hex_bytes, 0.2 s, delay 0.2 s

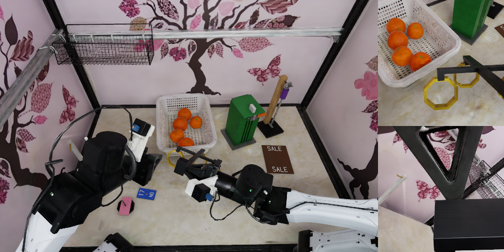R -15 530 305, -91 -6 41, 31 -75 58, 8. L -105 499 328, 43 54 73, 86 -1 -50, 45. Camera 873, 0 76 65, 100 1 0

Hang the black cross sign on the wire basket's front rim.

82F8898157CD7F19D0FFF7D58307B97E0853827826
